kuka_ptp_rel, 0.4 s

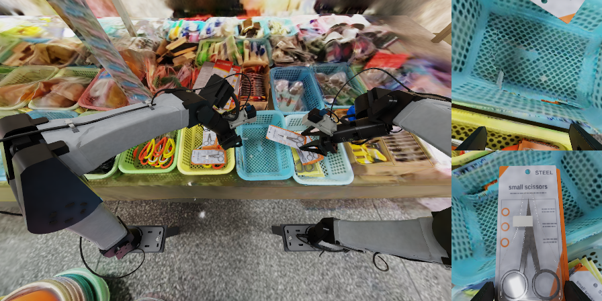R joints -17 91 68 -63 -39 -84, 307 -293 160, 24 59 -77, 93 -37 1, 63. L joints -40 113 93 -41 19 29, 334 -49 151, 13 -55 -82, -96 -26 2, 77. Camera 54 -11 575, 46 0 -89, -1 -100 -1

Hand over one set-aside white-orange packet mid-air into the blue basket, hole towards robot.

R: PTP_REL {A1 3.57, A2 6.12, A3 5.44, A4 -4.25, A5 1.17, A6 -5.89}
R: GRIP(56.1)
L: PTP_REL {A1 -1.71, A2 7.70, A3 9.69, A4 -3.62, A5 2.89, A6 4.70}
L: GRIP(76.4)
